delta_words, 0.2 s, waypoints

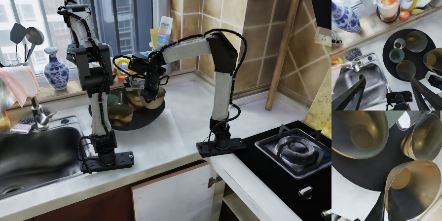R -78 567 983, -18 93 33, 19 -30 93, 5. L -317 395 994, -8 88 46, 100 5 7, 93. Camera 898, 0 53 85, 100 0 0

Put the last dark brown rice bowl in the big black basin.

R left 21 down 28 near 12 tipaway 2 ccw 2 tipleft 1 close 5 L right 0 open 1
